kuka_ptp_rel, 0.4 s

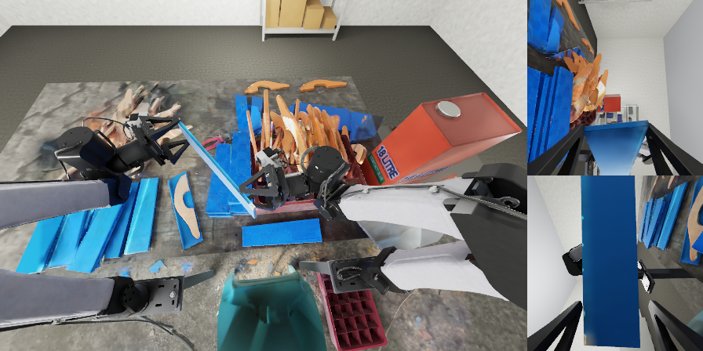R joints 35 95 31 61 -63 86, 201 17 305, -13 99 -2, -1 -2 -100, 91. L joints 3 98 36 62 61 -89, 386 186 313, 53 -85 -2, 0 -3 100, 83. Camera 66 5 690, 43 -7 -90, -9 -100 4

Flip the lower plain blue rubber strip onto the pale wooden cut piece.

R: PTP_REL {A1 1.64, A2 -0.32, A3 0.13, A4 -0.91, A5 1.55, A6 -0.19}
R: GRIP(91.6)
L: GRIP(55.6)
